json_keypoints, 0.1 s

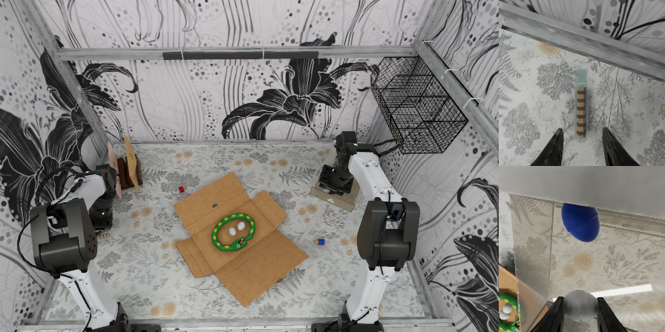R 417 -300 123, 20 15 -97, -36 -91 -22, 31. L 312 467 66, -17 47 -87, 94 34 0, 39. Camera -117 -38 910, 63 0 -78, -1 -100 0
{"right": {"points": [393.0, -318.9, 239.1, 426.1, -277.2, 128.6, 407.9, -323.8, 117.4]}, "left": {"points": [331.4, 410.7, 170.1, 339.4, 476.6, 65.9, 283.8, 456.5, 65.6]}}

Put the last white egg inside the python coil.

{"right": {"points": [391.5, -315.8, 293.0, 423.4, -279.6, 181.4, 409.4, -315.4, 172.8]}, "left": {"points": [331.5, 410.6, 169.9, 339.8, 476.8, 65.7, 283.4, 456.3, 65.5]}}
